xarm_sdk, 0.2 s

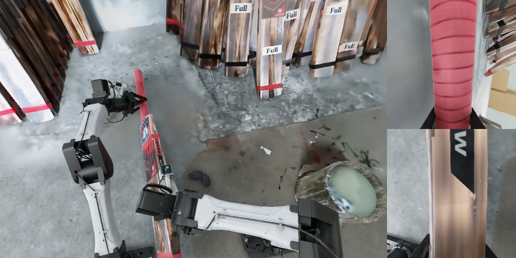R 156 88 100, 25 28 -93, 6 -96 -27, 52. L 608 152 47, 36 -78 -52, 12 -52 85, 33. Camera 65 10 783, 45 -7 -89, -16 -99 0
right.set_servo_cartesian([156.1, 88.1, 100.3, -163.6, -15.1, -1.0])
right.set_gripper_position(467)
left.set_servo_cartesian([607.8, 151.7, 47.1, 121.6, -5.4, 21.4])
left.set_gripper_position(299)

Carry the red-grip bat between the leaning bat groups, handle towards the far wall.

right.set_servo_cartesian([156.1, 88.9, 103.3, -164.2, -15.2, 0.0])
right.set_gripper_position(112)
left.set_servo_cartesian([600.9, 158.9, 39.7, 123.7, -3.5, 21.8])
left.set_gripper_position(0)
